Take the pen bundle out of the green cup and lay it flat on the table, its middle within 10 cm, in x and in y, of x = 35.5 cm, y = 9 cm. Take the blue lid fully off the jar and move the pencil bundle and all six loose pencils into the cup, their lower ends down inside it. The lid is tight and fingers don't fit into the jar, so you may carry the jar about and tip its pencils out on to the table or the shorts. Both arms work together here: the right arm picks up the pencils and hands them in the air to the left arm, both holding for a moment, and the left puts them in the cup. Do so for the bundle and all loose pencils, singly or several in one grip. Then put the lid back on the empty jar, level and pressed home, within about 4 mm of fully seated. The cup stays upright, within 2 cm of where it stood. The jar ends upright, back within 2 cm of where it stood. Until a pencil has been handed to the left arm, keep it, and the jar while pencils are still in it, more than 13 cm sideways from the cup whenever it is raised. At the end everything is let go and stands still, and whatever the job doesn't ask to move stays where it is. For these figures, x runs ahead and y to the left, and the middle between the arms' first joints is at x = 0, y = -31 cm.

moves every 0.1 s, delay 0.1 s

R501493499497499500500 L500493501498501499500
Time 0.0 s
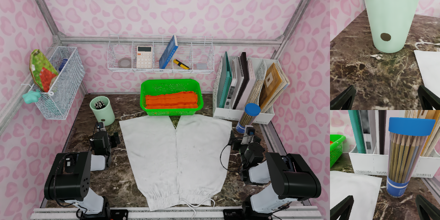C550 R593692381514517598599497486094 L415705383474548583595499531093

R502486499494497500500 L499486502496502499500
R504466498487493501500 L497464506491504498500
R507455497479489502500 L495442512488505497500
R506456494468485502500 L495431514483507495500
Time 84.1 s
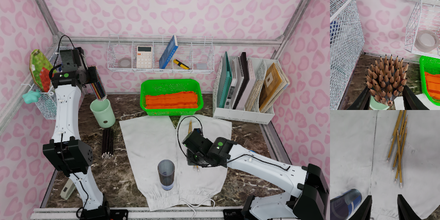C550 R526686343484591539599514509040 L409630419489556582599495516048

R529521496497506484500 L492481501506499505490
R529521496497506484500 L493482501506499504490
R529521496497506484500 L493484501505498504490
R529521496497506484500 L493484501505498504490
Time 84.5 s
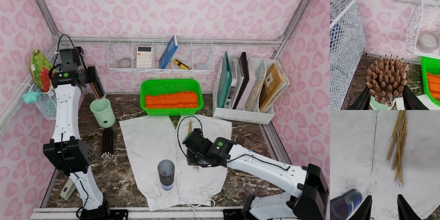C550 R526686343484591539599514509040 L409630419489556582599496516048

R529520496497506484500 L493484501505498504490
R527518496497505485500 L494484501505499503490
R521511497498504489500 L494483501505499503490
R517506498500503492500 L494484501505499503490
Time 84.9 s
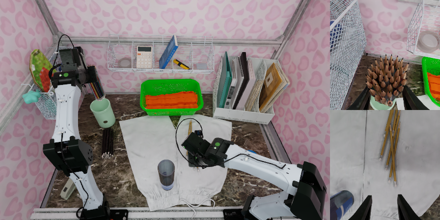C550 R529690342491592537600507506040 L409629419488556582599496517048

R516506498500503492500 L494484501505499503490
R516506498500503493500 L495485501505499503490
R515505498499503493500 L495485501505499503490
R514505498499502493500 L495484501505499503490
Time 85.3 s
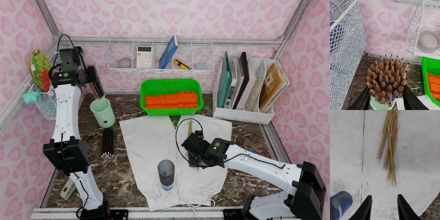C550 R530690342492592537600506505040 L409629419488556582599496517048

R514504499499502493500 L495485501505499503490
R514504499500502493500 L495485501505499503490
R513504499500502493500 L494485501505499503490
R513504499500502494500 L495485501505499503490
R513504499499502494500 L495484501505499503490
R513504499499502494500 L495484501505499503490
R513504498499502494500 L494485501505499503490
R513504499499502494500 L494485501505499503490
R513504499499502494500 L495484501505499503490
R513504498499502494500 L494485501505499503490
R513504498499502494500 L495484501505499503490
R513504499499502494500 L495489497506499505490
R513504498499502494500 L494493493508499507490
R513504498499502494500 L495497488510499509490
R513504499499502494500 L495487484514499510490
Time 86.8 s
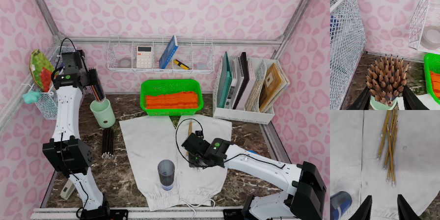C550 R530690342493592537600506505040 L408639418488560579599498517048

R513504499499502494500 L495475488518499511490
R513504498499502494500 L495469493520499510490
R513504498499502494500 L495475499518499508490
R513504499499502494500 L496485501515499507490
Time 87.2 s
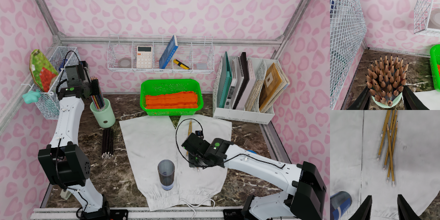C550 R530690342493592537600506505040 L408644414485555582599502516048

R513504498499502494500 L496493502513499506490
R513504498499502494500 L497498501511499505490
R513504499499502494500 L497496500511499505490
R513504499499502494500 L497491501513500505490
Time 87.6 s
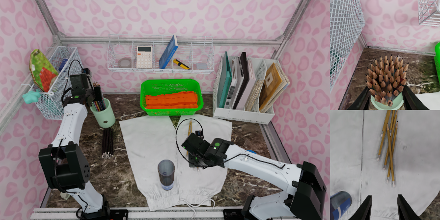C550 R530690342493592537600506505040 L408655414485556582599503517048

R513504498499502494500 L497490502514500505490
R513504498499502494500 L497492503514500505490
R513504499499502494500 L497495505513500505490
R513504498499502494500 L496498506513499505490
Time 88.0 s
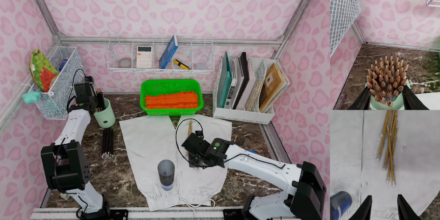C550 R530690342493592537600506505040 L408665414485555582599503516048

R513504498499502494500 L496499508513499505490
R513504499499502494500 L496504509512499504490
R513504499499502494500 L495504510511499504490
R513504498499502494500 L495506511510499504490
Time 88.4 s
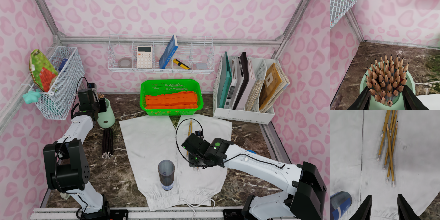C550 R530690342493592537600506505040 L408672414484552584599503517048

R513504498499502494500 L495506511509500504490
R513504499499502494500 L495505510508500504490
R513504499499502494500 L496501509508499504490
R513504498499502494500 L496499508508499504490
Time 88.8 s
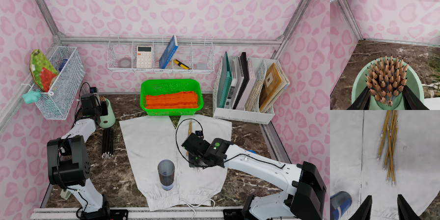C550 R530690342493592537600506505040 L407678416484549585599503517048

R513504498499502494500 L496499505506499503490
R513504499499502494500 L496500503504499503490
R513504499499502494500 L497500501502499502519
R513504498499502494500 L497500501502499502519
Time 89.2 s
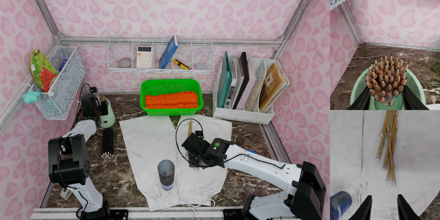C550 R530690342493592537600506505040 L407678417484546587599503517048

R513504498499502494500 L497501500501499502517
R513504499499502494500 L497504499
R513504499499502494500 L498506498
R513504498499502494500 L498506498
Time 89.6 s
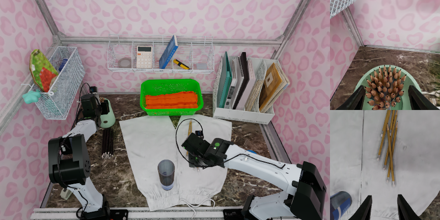C550 R530690342493592537600506505040 L407676418483544588599503517065

R513504498499502494500 L497506498
R513504498499502494500 L497506498
R513504499499502494500 L498501493
R513504499499502494500 L499495489
R512504499500502494500 L501485481
R511503499500502494500 L503474474498500501500
R511503500500502495500 L506461470496502499500
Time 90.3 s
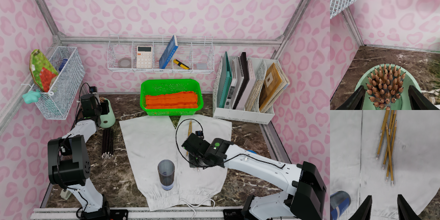C550 R531690342494593537600505505040 L407673415483544588599503517065

R510503499500502495500 L508457470493503497500
R510503500500502495500 L508460474490504495500
R510503500500502495500 L508464476489505494500
R510503499500501495500 L507478478489504495500
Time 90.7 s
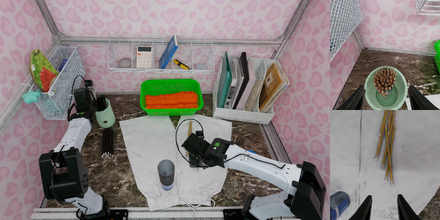C550 R531690342494593537600504504040 L410657410487546588599501514065

R509503499500501495500 L507490479489503496500
R509503499500501495500 L505500483491502497500
R509503499500501495500 L503501486494502498500
R509503499500501495500 L502499490497501499500
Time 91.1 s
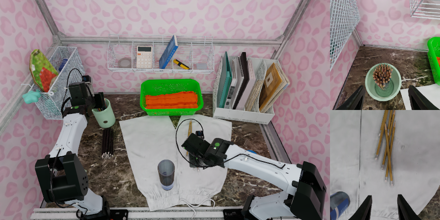C550 R531690342494593537600504504040 L411656407491553584599499511065

R509504499500501495500 L500495492
R508503499499501496500 L499493493
R506503499499501497500 L499492493
R505503499 L499492493
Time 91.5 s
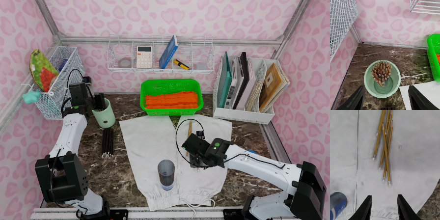C550 R532691342497593537600502504040 L411656406492554583599499511065

R504502500 L499492493
R504502500 L499492494
R504502500 L499492494
R503502500 L499492494
R503502500 L499492494
R503502500 L499492494
R503502500 L499492494
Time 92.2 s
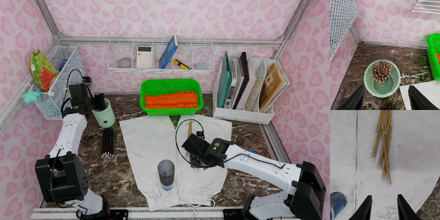C550 R533691341497593537600502504040 L411656406492555583599499511065

R503502500 L500493496
R503502500 L500496498
R502501500
R502501501
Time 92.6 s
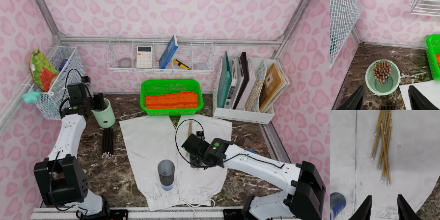C550 R533691342498593537600501503040 L411655405492554584599499511065

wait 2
R503509499500498500494 L507494497499502497500
R505517497500496500494 L513489494498504495500
R507532494500492500485 L531477485497510489500
R505539495502488503488 L547469477496514484500
R500535500503489505491 L564465471494519477500
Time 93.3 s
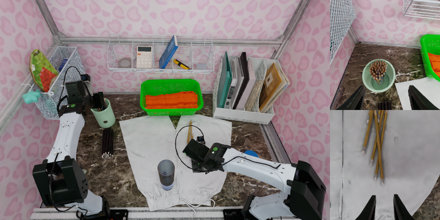C550 R538703338502594534599494509023 L416648402500555583600492505065

R493527506503491507500 L574467468491523473500
R484516512504494509500 L578479470488526471493
R483514512504495508500 L578491472485527470493
R486514509502496506500 L577501476484527469490
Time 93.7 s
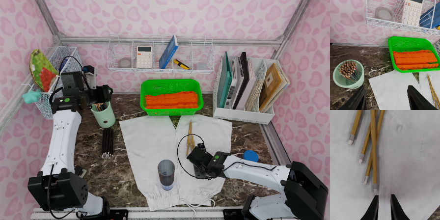C550 R539712338499593536599496514020 L436633394533553578593469482059

R489513507501497506500 L577504481484527468493
R490507506501498505500 L574507486484527468490
R491503505501499505500 L572507488484527469493
R493503502499498504500 L563504490487524472492
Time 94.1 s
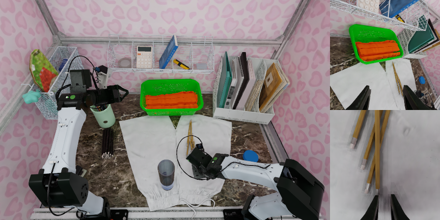C550 R537714340496593538599498515020 L458631388566547559573441466046

R495503501499498503500 L556501493489522475495
R496503500499498502500 L541503496492516481500
R496503499499499502500 L530507499492512486500
R497503499 L518511501493508491500
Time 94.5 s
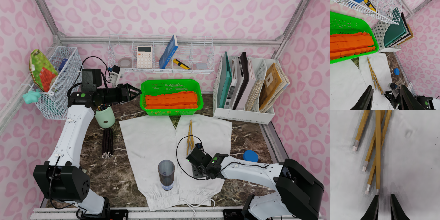C550 R537714340496592538599498515020 L471628386583534545553426458042

R497503499 L512513503494505495500
R497502499 L508515503495503497500
R497502499 L507516504495503498500
R497502499 L507517504495503498500
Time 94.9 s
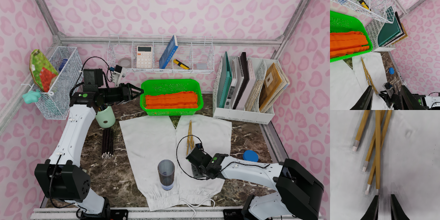C550 R537714340495592538599499515020 L472627385585532543550424458042

R497502499 L507517504495503499500
R497502499 L506517504495502499500
R497502499 L506517504495502499500
R497502499 L506517504495502499500
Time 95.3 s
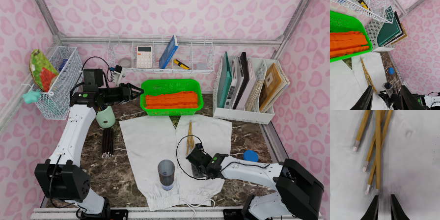C550 R537714340495592538599499515020 L472627385585531542549424457042

R498502499 L506517504495502499500
R499502499 L506518504495502499500
L506518504495502499500
L506518504495502499500
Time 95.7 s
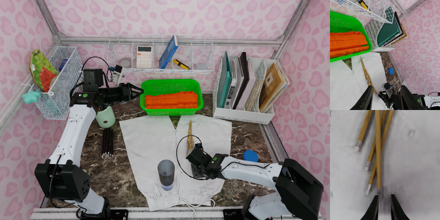C550 R536714340494592538599500516020 L472627385585531542549424458042

L506517503495502499500
L506517503495502499500
L506517503495502499500
L506517503495502499500
L506517503495502499500
L506517503495502500500
L505515503496502500500
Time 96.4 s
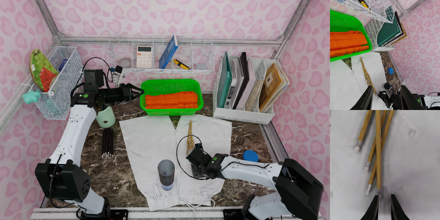C550 R536714340494592537599500516020 L473628386585532541548423459042

L503510503497502500500
L502507501
L502506501
L501506501
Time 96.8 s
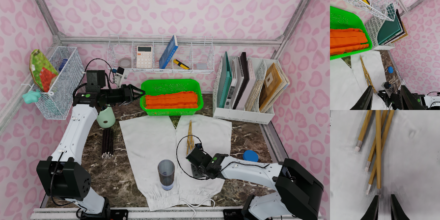C550 R536715340494592537599500516020 L473630386586532540548422459042

L501506501
R501493499 L501506501
R501486499 L501506501
R498480501499503500506 L501506501
R494473504500507500506 L501505501
R488475510502514501517 L501504500
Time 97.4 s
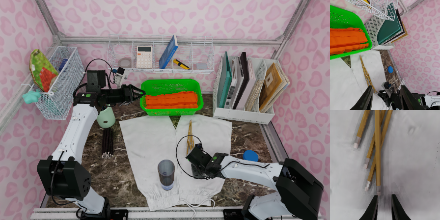C550 R536713339495594534599499515025 L474631386586532540548422460042

R485482514503520501514 L501502500
R489492512503520500514
R492496511504519500507
R495497509505514500500
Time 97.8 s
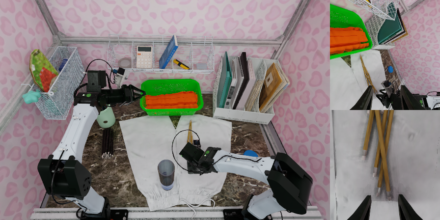C550 R532712342500595533600500499045 L474631387586532539548422460042

R496497509506509501500
R496498509506506501500
R496500509506504501500
R497503508506503501500
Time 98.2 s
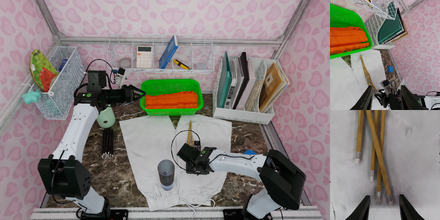C550 R532715342503595532600500493045 L474631386586533539548422460042

R498504507506502500500
R498502507506502500500
R499501506505502500500
R499501505504502500500
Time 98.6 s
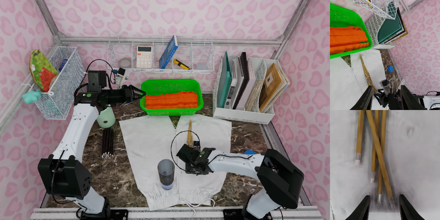C550 R531715343503594534600500493045 L474631386586533539548422460042

R499501505504502500500
R499501505504502500500
R499501505504502500500
R499501505504502500500
R499501505504502500500
R499498504504502500500
R499494503504502500500
R499494503504502500460
R499494503504502500460
R501495502503502500477
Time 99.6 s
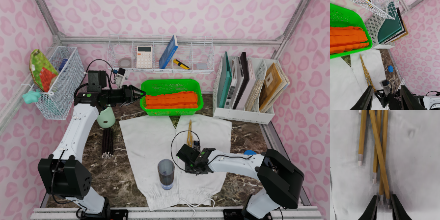C550 R531715343502594535600501492005 L474631386586533539548422460042

R501495502503502499495
R501495502503502499495
R501495502503501499495
R501495502503501499495
R501495502503501499495
R501495502503501499495
R501495502503501499495
R501489502503501499495
R501484502
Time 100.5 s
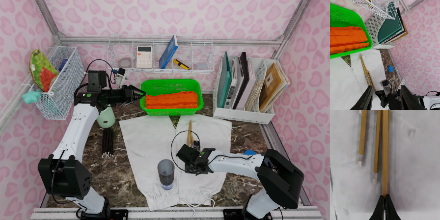C550 R531715343502594535600501492005 L474631386586533539548422460042

R501475502
R499466503
R496464505503501502495
R496468505504501503495
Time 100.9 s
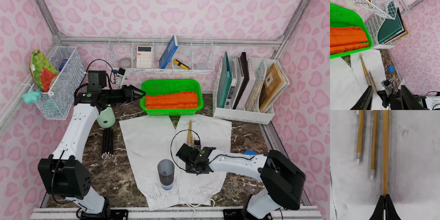C550 R531710343504594535600499492005 L474631386586533539548422460042

R499478503503501502495
R500485502
R498486503503500501495
R496486505503500502495
